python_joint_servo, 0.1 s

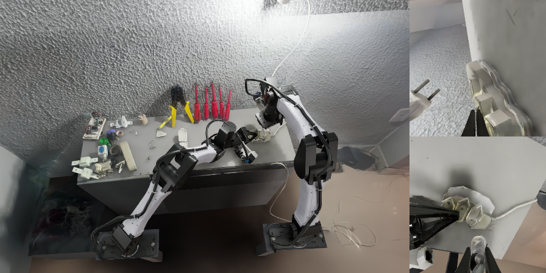R joints 10 120 107 -70 6 -13, 433 -250 122, 16 -7 -98, 38 -92 12, 14. L joints -45 149 101 29 23 107, 430 -212 43, 34 -89 -31, 5 34 -94, 0. Camera -113 31 996, 50 -2 -87, -5 -100 -1
right.servo_j([0.169, 2.087, 1.870, -1.214, 0.101, -0.227])
right.gripper.move(0.014)
left.servo_j([-0.789, 2.601, 1.758, 0.504, 0.401, 1.868])
left.gripper.move(0.000)

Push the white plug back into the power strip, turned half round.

right.servo_j([0.202, 2.042, 1.781, -1.146, 0.180, 0.044])
right.gripper.move(0.000)
left.servo_j([-0.761, 2.574, 1.707, 0.503, 0.406, 1.887])
